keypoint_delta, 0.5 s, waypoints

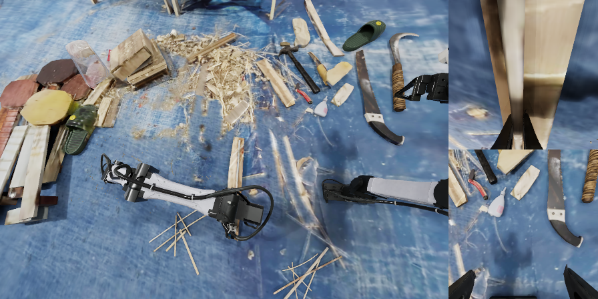R 564 420 310, 3 89 45, 99 2 -11, 92. L 17 682 6, 12 99 8, -99 12 10, 9. Camera 722, -4 94 33, 100 4 0

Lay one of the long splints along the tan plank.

R500500500 L500498500489502500513499498
